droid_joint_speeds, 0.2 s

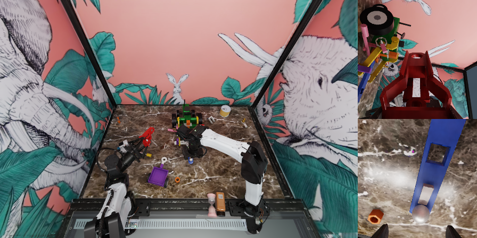R joints 50 112 94 -70 -1 36, 239 -12 101, 0 4 -100, 24 -97 -4, 59. L joints 16 47 7 44 52 -106, 272 243 203, 81 -59 2, 12 21 97, 60. Camera -118 71 880, 63 -2 -77, 0 -100 2

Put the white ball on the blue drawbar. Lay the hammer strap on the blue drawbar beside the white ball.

[-0.19, -0.45, -0.40, 0.55, -0.39, 0.13, 0.35, 0.00, 0.00, 0.00, 0.00, 0.00, 0.00, 0.80]
